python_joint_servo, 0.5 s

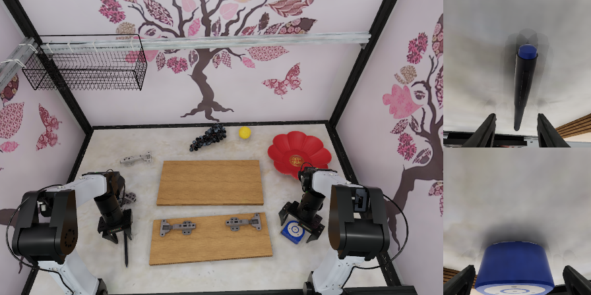R joints -6 100 56 -61 -10 35, 219 -298 23, -26 19 -95, -66 -75 3, 93. L joints 0 104 58 -65 6 -13, 214 289 22, -34 -10 -94, 25 -97 1, 43. Camera -115 -47 891, 63 -1 -77, -2 -100 -1
right.servo_j([-0.096, 1.754, 0.972, -1.069, -0.170, 0.603])
right.gripper.move(0.093)
left.servo_j([-0.002, 1.809, 1.013, -1.126, 0.109, -0.230])
left.gripper.move(0.043)

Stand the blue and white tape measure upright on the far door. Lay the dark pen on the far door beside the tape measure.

right.servo_j([-0.100, 1.757, 0.958, -1.043, -0.194, 0.603])
right.gripper.move(0.051)
left.servo_j([-0.017, 1.808, 0.985, -1.093, 0.105, -0.248])
left.gripper.move(0.000)
